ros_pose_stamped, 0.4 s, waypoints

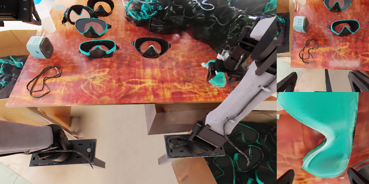R 279 -413 32, -2 1 -100, -19 -98 -1, 92. L 281 282 319, 48 1 -88, 3 -100 0, 92. Camera -85 -3 555, 51 -6 -86, -6 -100 3
right_pose: {position: {x: 0.2787, y: -0.4131, z: 0.0316}, orientation: {x: -0.995, y: 0.094, z: 0.009, w: 0.006}}
right_gripper: {position: 0.0920}
left_pose: {position: {x: 0.2812, y: 0.2821, z: 0.3189}, orientation: {x: -0.968, y: -0.012, z: -0.249, w: 0.005}}
left_gripper: {position: 0.0920}

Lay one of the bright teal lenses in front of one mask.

right_pose: {position: {x: 0.2835, y: -0.4177, z: 0.0273}, orientation: {x: -0.995, y: 0.097, z: -0.002, w: 0.003}}
